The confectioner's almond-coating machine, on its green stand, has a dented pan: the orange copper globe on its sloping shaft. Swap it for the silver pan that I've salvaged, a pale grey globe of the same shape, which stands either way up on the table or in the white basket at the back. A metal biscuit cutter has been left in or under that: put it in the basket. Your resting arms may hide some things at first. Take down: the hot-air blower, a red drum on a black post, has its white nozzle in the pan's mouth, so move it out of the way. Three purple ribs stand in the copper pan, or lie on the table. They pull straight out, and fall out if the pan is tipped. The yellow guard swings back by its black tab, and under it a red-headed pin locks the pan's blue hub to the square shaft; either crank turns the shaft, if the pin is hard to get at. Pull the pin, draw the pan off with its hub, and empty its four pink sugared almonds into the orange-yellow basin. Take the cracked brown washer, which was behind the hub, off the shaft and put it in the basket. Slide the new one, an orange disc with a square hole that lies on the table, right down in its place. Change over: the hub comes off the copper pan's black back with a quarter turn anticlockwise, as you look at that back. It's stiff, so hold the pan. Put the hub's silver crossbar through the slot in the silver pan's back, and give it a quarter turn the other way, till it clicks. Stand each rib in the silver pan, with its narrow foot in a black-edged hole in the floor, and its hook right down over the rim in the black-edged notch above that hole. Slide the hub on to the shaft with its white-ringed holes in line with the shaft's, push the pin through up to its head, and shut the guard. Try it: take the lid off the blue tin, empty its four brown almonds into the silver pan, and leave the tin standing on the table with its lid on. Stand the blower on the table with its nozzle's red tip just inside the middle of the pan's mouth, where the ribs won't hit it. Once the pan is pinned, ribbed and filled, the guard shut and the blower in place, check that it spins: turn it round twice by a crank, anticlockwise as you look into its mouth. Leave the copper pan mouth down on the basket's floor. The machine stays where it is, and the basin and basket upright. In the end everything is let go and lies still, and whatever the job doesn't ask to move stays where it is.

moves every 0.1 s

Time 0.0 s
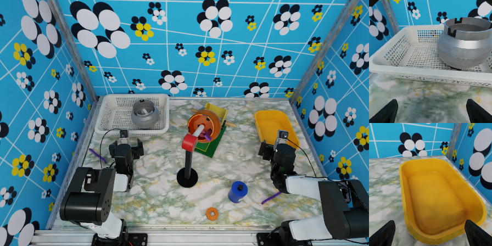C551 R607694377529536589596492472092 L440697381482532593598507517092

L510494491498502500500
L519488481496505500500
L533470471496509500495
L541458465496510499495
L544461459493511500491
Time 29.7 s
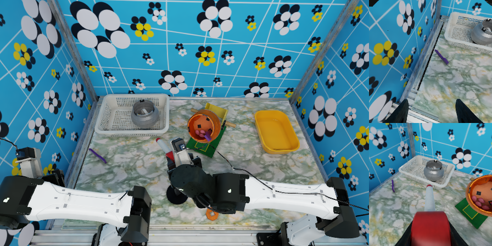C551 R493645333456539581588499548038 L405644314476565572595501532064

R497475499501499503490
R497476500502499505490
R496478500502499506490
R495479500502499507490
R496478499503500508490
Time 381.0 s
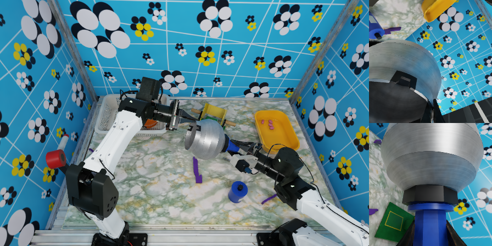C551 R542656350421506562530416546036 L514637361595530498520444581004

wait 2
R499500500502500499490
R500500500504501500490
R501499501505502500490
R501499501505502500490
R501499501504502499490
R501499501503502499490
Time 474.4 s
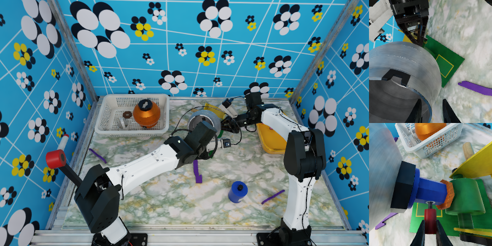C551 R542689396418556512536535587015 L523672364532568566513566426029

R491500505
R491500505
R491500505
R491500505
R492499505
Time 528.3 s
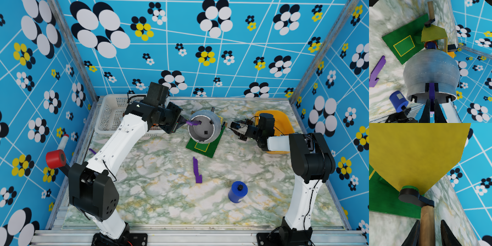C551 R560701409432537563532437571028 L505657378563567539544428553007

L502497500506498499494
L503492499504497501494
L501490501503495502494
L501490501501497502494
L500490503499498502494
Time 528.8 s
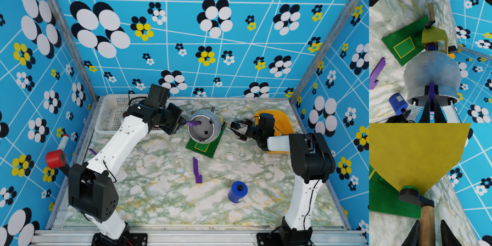C551 R560701409432537563532437571028 L505657378562567541543427553007

L500494504499500501494
L501500504499501499494
L502502503
L503502503503499500494
L504502504505497501494
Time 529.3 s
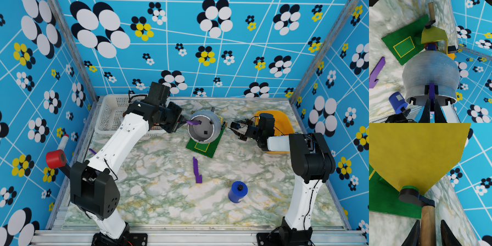C551 R560701409432537563532437571028 L505657378562568539544428554007

L503501506503498501494
L502499508500499501494
L503501508499501500494
L503504509499502499494
L504507507
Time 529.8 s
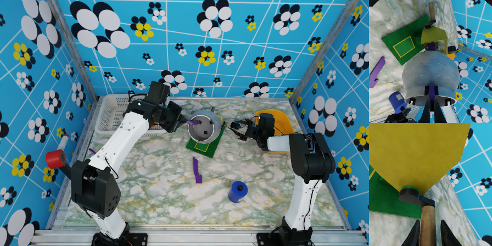C551 R560701409432537563532437571028 L505657379563568538544429555007

L504506507503502498494
L505505506505502497494
L506506507507500498494
L507506507508497500494
L508503508505497502494
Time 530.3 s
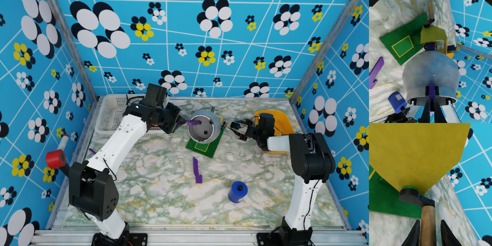C551 R560701409432537563532437571028 L504658378565565539542426553007

L508501509502497503494
L508501510502497503494
L507502510502498502494
L506501508502498502494
L505498506502498501494
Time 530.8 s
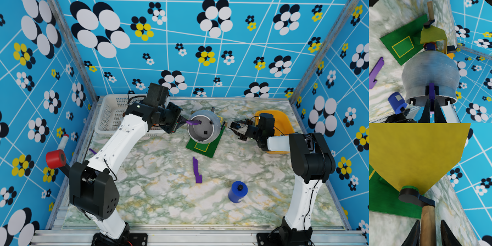C551 R560701409432537563532437571028 L505657378564566539543427553007

L504496504503498501494
L503494502503498501494
L503494502503498501494
L503494502503498501494
L503494502503498501494
L502497501502499501494
L501500501501499501494
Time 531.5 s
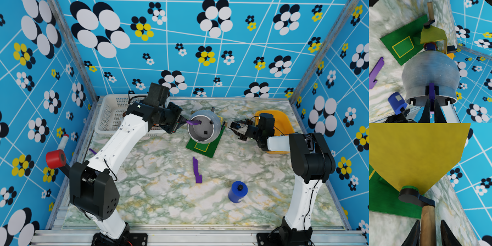C551 R560701409432537563532437571028 L505657378563567540543427554007

L501502501500500501494
L501502501
L501502501
L501502501
L501502501
L501502501
L501502501
hold
hold
L500502501
L500502501
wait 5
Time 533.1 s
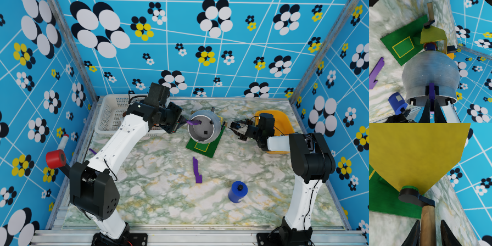C551 R560701409432537563532437571028 L505657378563567540543427553007

L500501502500499500532
L500500503501499500532
L496487494502500501522
L490468483505501501500
L490471465507503506500
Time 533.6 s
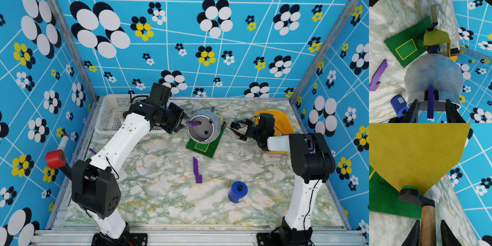C551 R560701409432537563532437571028 L505658378560569540546429554037

L491478450509505511500
L498497444514506518500
L502519449516506525500
L504538460518505529507
L503543472521504531507
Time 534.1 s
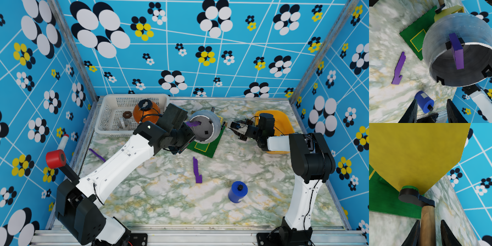C551 R560701409432537563532437571028 L510665357545578543571439535042

L502543481523503531507
L503539487525502529500
L504537492527502528500
L506542494527501528500
L506547495527501529500
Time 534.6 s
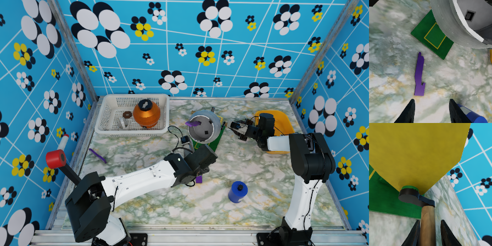C551 R560701409432537563532437571028 L517688345520578559594468511047

L505546495527502528500
L505543495528502526500
L505540495529503525500
L501521501522501516500
L496502506515498508500
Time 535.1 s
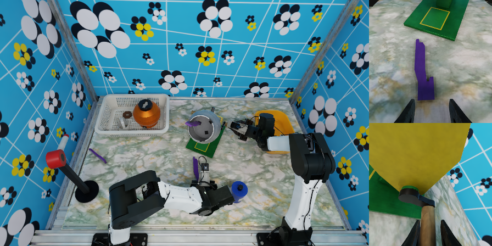C551 R560701409432537563532437571028 L523710338503565576600500496047

L493485510510496500500
L492484510507496499500
L491489507503497500500
L490492506501497501500
L490492505501497501500
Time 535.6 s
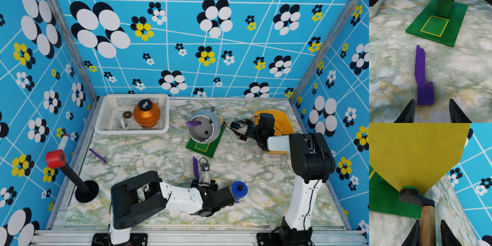C551 R560701409432537563532437571028 L523709340502560580600501497047

L490492505501497501500
L490492505
L490492505
L490492505
L490492505
L490492505
L490492505
L492492504
L495492502
L497493501
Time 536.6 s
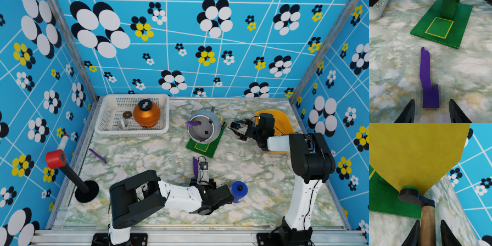C551 R560701409432537563532437571028 L521708341499560580600503499047

L498495501
L499495500
L499495500
L499495500
L499495501
L499495501
L499496501
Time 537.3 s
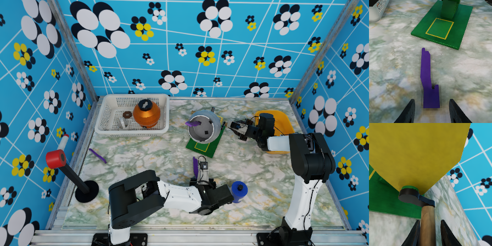C551 R560701409432537563532437571028 L521708341499560580600503499047

L499497500
L499497500
L499497500
L499497500
L499497500
L499498500
L499498500
hold
L499508503
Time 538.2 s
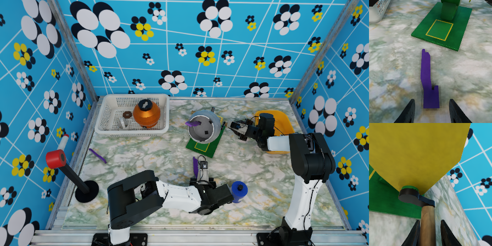C551 R560701409432537563532437571028 L521707341499559581600502499047

L499516505500500498500
L499516505
L499521505
L501523504
L501526504
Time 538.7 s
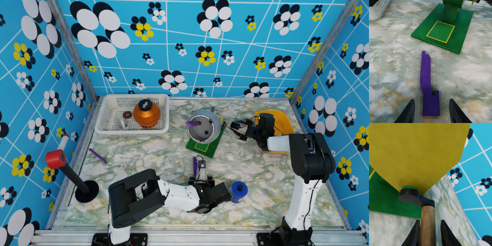C551 R560701409432537563532437571028 L521709344500558582600499501047

L500526503498501502500
L500524502498501502500
L501522501498501502500
L500522501498502502500
L499523501497502502500
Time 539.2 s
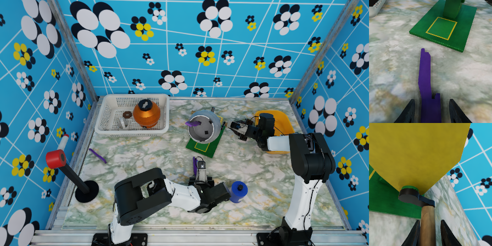C551 R560701409432537563532437571028 L521713345500557582600499501047

L499520500497502502500
L500518499497502502500
L500516497497502502500
L500517497497502502500
L499517497497502502500
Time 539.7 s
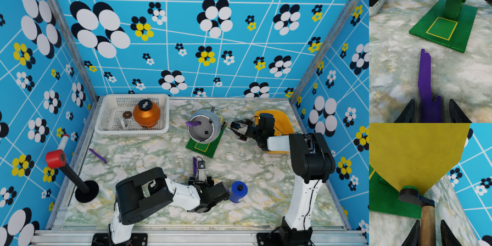C551 R560701409432537563532437571028 L521714346500557582600498501047

L499517496497502503500
L499516496496502504500
L499516496496502504500
L500516496496502504500
L500515497497502503500
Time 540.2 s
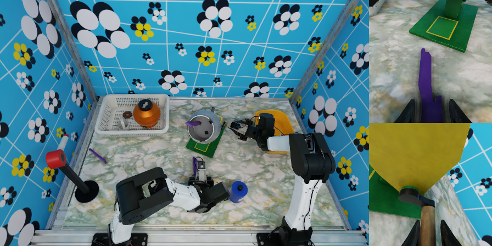C551 R560701409432537563532437571028 L521714346500557582600499501047

L500515497497502503500
L501515497497502503500
L501515497497502503500
L501515497497501503500
L501514497497501502500
L501513497497502502500
L501512497497502502500
L501512497497501502500
L501512497497501502500
L502512497497501502500
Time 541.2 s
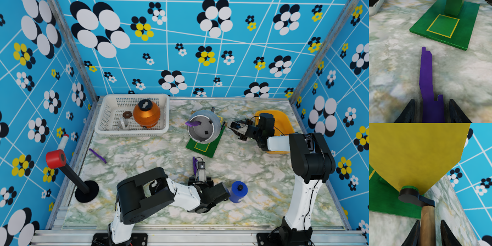C551 R560701409432537563532437571028 L520715346499557582600501501047

L502512497497502501500
L502512497497502501500
L503512497497502501500
L502512497497501501500
L502512497497501501500
L503512497497502501500
L502512497497502501500
L502512497497502501500
L502512497497501501500
L502512497497501501500
L502512497497501501500
L502512498497502501500
L503512498497502501500
L503510498497501501500
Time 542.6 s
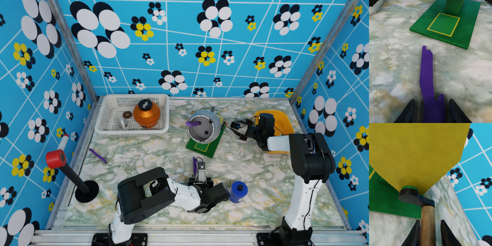C551 R560701409432537563532437571028 L520716346499558582600501501047

L503509498
L503509498
L503509498
L502509498
L502509498
L502509498
L503509498
L502509498
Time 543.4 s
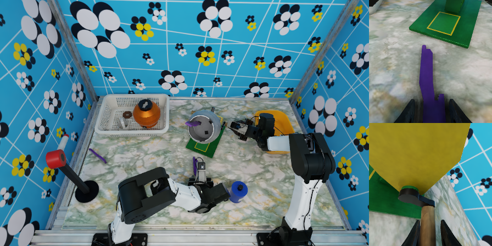C551 R560701409432537563532437571028 L520716346498558581600502501047

L503507498
L503505498
L503505498
L502505498
L503505499
L503505498
L503505498
L502505498
R499500503501500501500 L502509497498502500460
R497501506502500502500 L501513496497503499460
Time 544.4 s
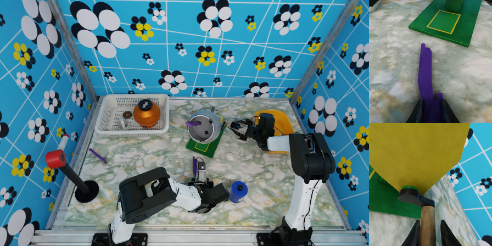C551 R560701409432537563532437571028 L520717346499558581600502500028

R498504504501500501500 L501513496497502499473
R499509502500500501500 L499513495497502500473
R500509501500500501481 L499513495497502501473
R499509501500500501481 L498513495497502501490
R500507503501500500490 L498513495496502501490
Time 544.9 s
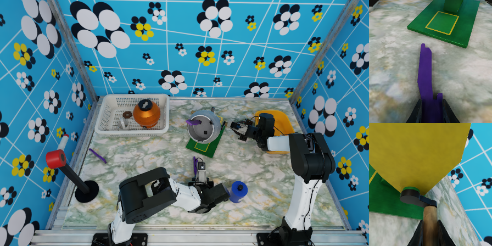C551 R560702408431537562532438572019 L521717346500558582600500500028

R501507503501500500491 L498513495496502502490
R501507503501500500491 L498513495496502502490
R500509502 L499498496496502502490
R499511502 L501483496497502501490
R499512501 L503475497497502501490
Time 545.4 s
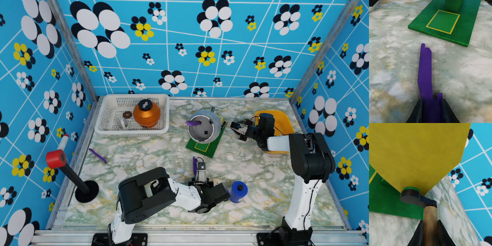C551 R560702408431537562532438572019 L520716345499559581600502500027

R498516500 L502462497496501496490
R496519498 L501454496494500492490
R495520497 L498455495493500491490
R497518498 L495456493490498489490
R499516498 L492459491488498488490
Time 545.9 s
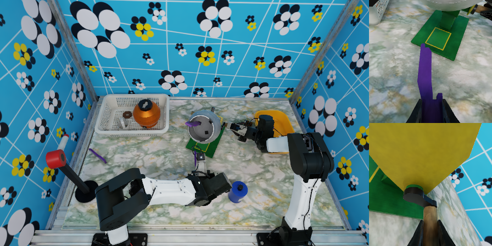C551 R559703408431536563532437571019 L521700345504562578600493500027

R499516498 L491463490487498488490
R499516498 L490461489486498486490
R499516498 L491460488484498485490
R499515498 L493466488485499486490
R499515498 L493464487485499485490
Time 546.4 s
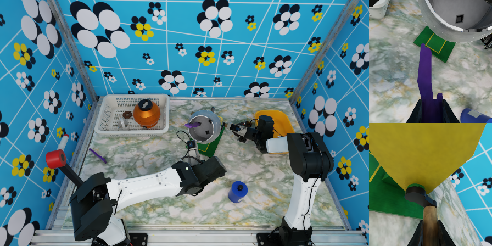C551 R559704408431535563533437571019 L517682343514572568597475507027

R499513499 L492464485484499485490
R500511500 L494468486486499487490
R500511500499501500514 L494464487485499485490
R500511500499501500509 L493462487484499484490
R500511499499501500506 L494468488486499486490
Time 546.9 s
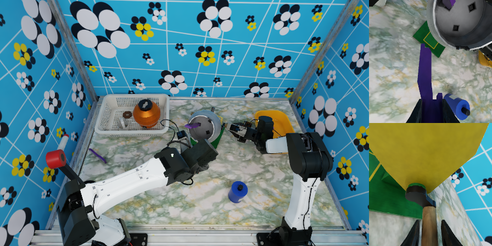C551 R559704408431534564533436570029 L514668341524579556591461517027

R499511498 L495464488485499484490
R499512498 L495462487484500482490
R499513497497501499500 L497468490486500485490
R499513497497501499500 L498465493486500483490
R499513497497501500500 L501463495484501481490
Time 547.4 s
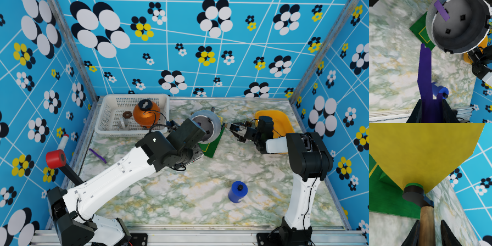C551 R560704409432534565533435569029 L510655341536581545581449528027

R499513496497500500500 L502457502483500478490
R498513496497500500500 L506456505483501476490
R498513496496500500500 L510474500486503483490
R498513496496500500500 L512477501485504483490
R498513496496500500500 L512473504484504481490
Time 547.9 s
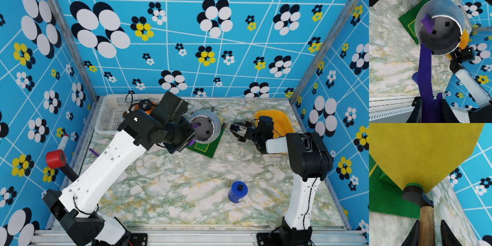C551 R560704409432534565533435569029 L509641346552578535567437540027

R499513496496500500500 L511475505488503483490
R499513496496500500500 L512471509488502481490
R499512496497500500500 L514470509486503479490
R498511496497500500500 L515474508489504482490
R498511497497500500500 L515483514491503483490
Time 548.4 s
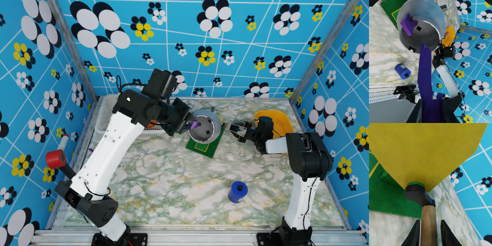C551 R560704408432534565533436569029 L510631354566570528552431550027

R499510497 L517489512492504485490
R499510497 L517489514494504486490
R498509497 L515495514496503490490
R498509498 L514500509498504492490
R499509497 L513502506499504494490
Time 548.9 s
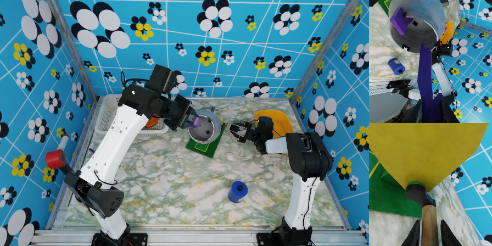C551 R560705408432534565534436569029 L513632359571567522547432556027

R499509497 L511501505500503494490
R498509497 L511504507500503495490
R498509497 L510505508501503496490
R499509498 L510502508502503496490
R499509497 L509501507501503496490
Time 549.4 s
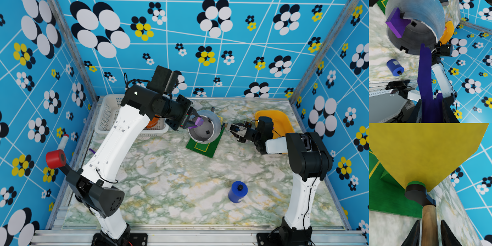C551 R560705408432534565534436569029 L514634360572566522547431556027

R498509497 L508500505501503496490
R498509497 L508500504501503496490
R499509498 L507498503501503496490
R499510498 L505496501501503496490
R500510498 L504494499501502497490
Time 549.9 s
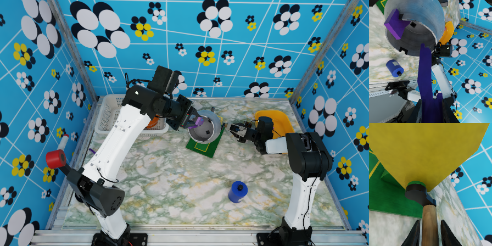C551 R560705408432535565534436569029 L515634361572566522547431556027

R500510498 L502492498501502497490
R500509498 L502492498501502497490
R500509498 L503492498501502497490
R500508498 L503492499502502496490
R500507498 L503492499502502496490
